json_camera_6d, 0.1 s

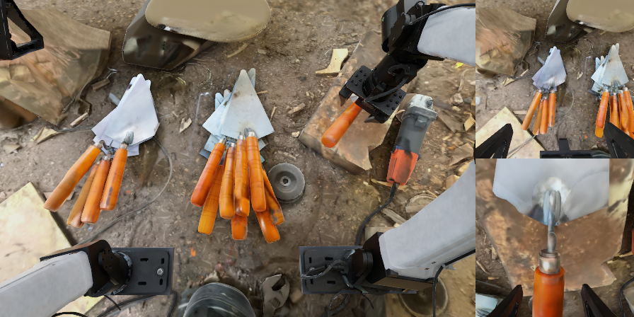R 271 -110 600, -1 28 96, 77 62 -17, 62. L -276 -131 295, 2 -17 99, 100 -1 -2, 95. Camera 667, 0 -29 -96
{"right": {"position": [0.271, -0.110, 0.600], "rotation": [0.641, -0.736, 0.218, 0.767, 0.618, -0.172], "gripper": 0.062}, "left": {"position": [-0.276, -0.131, 0.295], "rotation": [-0.018, -0.986, -0.167, 1.000, -0.014, -0.023], "gripper": 0.095}}

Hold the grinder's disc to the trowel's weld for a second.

{"right": {"position": [0.274, -0.114, 0.572], "rotation": [0.635, -0.740, 0.222, 0.773, 0.612, -0.170], "gripper": 0.062}, "left": {"position": [-0.276, -0.131, 0.295], "rotation": [-0.018, -0.986, -0.167, 1.000, -0.014, -0.023], "gripper": 0.095}}
